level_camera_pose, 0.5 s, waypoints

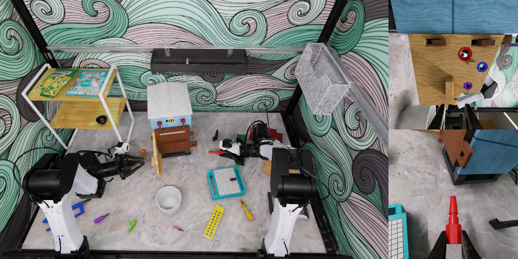R 120 801 545, -81 52 28, 14 -29 95, 18. L -214 751 470, 96 -1 26, -1 -100 -1, 24. Camera 885, 0 76 65, 100 0 0
R530700386419552528514471595018 L447688367596499526499400499024

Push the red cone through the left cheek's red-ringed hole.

R516687383414532539493416554000
